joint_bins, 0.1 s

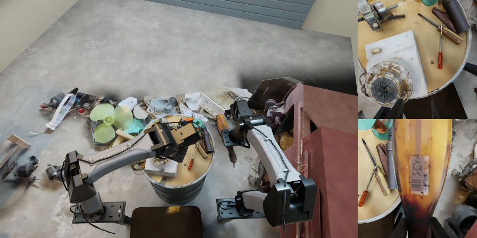R joints 7 74 61 -64 -3 -1, 248 -255 134, 20 10 -97, 15 -99 -7, 31. L joints -66 103 100 -76 -13 -40, 190 -24 184, 29 -7 -95, -41 -91 -5, 37. Camera -110 -46 925, 52 0 -86, -2 -100 -2

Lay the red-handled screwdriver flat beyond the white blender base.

125 128 128 128 127 125 0 124 134 126 134 127 124 100
